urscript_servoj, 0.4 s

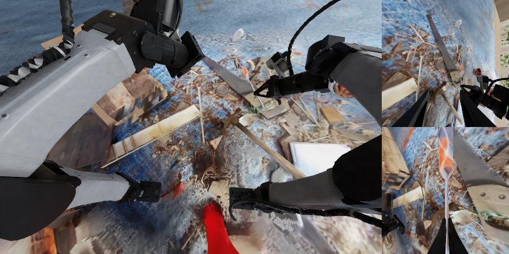R joints -14 100 79 -57 -36 -20, 372 -220 138, 30 53 -79, 25 -85 -47, 6. L joints -24 92 88 -40 10 -52, 398 18 251, 56 -45 -69, 19 -75 64, 55. Camera 56 1 554, 37 5 -93, 6 -100 -3
servoj([-0.2374, 1.7404, 1.3825, -1.0013, -0.6233, -0.3480]) # right
rq_move(240) # right
servoj([-0.4193, 1.6111, 1.5351, -0.7030, 0.1783, -0.9093]) # left
rq_move(105) # left

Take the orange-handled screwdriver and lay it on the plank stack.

servoj([-0.1055, 1.6778, 1.3616, -0.8973, -0.7445, -0.0975]) # right
rq_move(255) # right
servoj([-0.4741, 1.7120, 1.5306, -0.5102, 0.1833, -1.0487]) # left
rq_move(103) # left
